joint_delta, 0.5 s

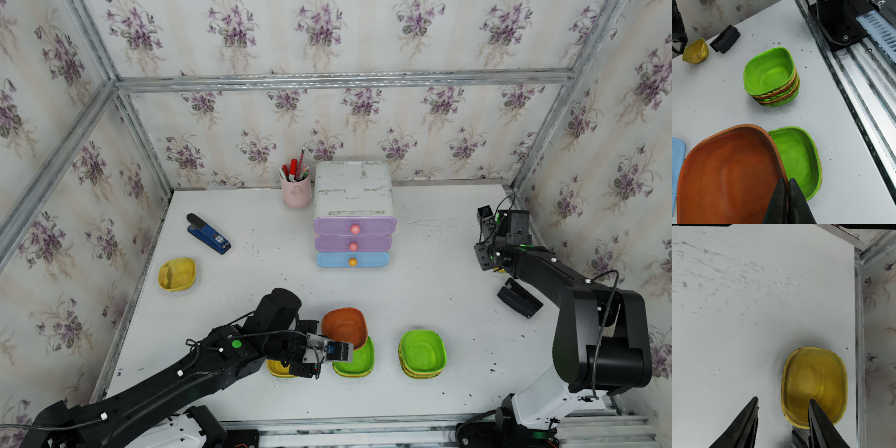R joints -6 94 56 -12 8 -22, 420 -370 96, 63 -20 -75, 10 -94 34, 40. L joints -45 58 35 -18 30 49, 146 40 138, 9 -80 -60, -94 14 -32, 4. Camera -129 51 877, 64 -2 -77, -3 -100 0

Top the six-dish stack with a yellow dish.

R500500500500500500501 L475504466553493489496
